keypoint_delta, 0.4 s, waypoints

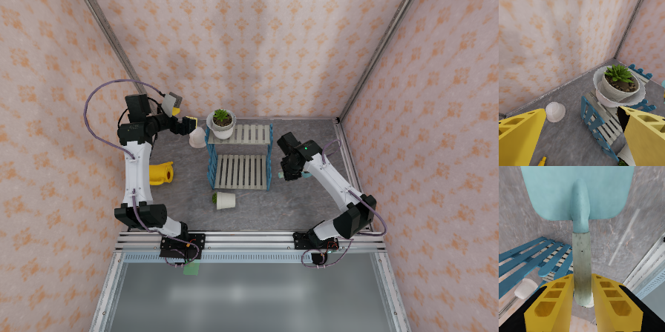R 159 783 408, -7 98 19, 22 20 -95, 22. L -249 580 556, 55 45 71, 81 -5 -59, 92. Camera 985, 0 87 50, 100 1 0

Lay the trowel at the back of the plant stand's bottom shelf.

R462474482492491509483488554 L483524529489519505470526491
